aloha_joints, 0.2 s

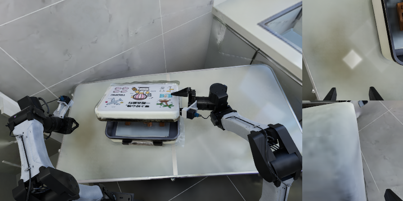R joints 23 118 70 41 -63 -60, 403 28 197, 7 100 -5, 59 0 81, 75. L joints 38 90 87 -73 16 46, 284 473 203, 36 -7 -93, -18 -98 1, 43. Camera 18 -3 874, 50 17 -85, 9 -99 -14
[0.668, 1.564, 1.516, -1.273, 0.288, 0.807, 0.45, 0.407, 2.053, 1.225, 0.717, -1.093, -1.046, 0.79]

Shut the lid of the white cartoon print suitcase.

[0.668, 1.564, 1.516, -1.273, 0.288, 0.807, 0.46, 0.426, 1.990, 1.092, 0.690, -1.092, -1.460, 0.78]
